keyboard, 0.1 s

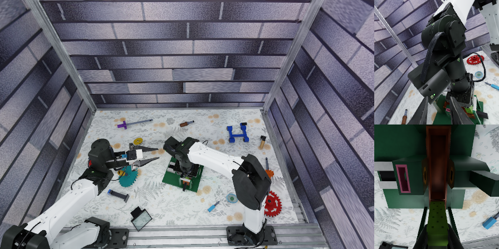R 0 797 352, 1 100 5, 96 1 -28, 23. L -122 609 349, 98 4 21, 16 45 -88, 31. Camera 903, 0 78 63, 100 0 0

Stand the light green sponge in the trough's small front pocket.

R> f1 x23 L> x1
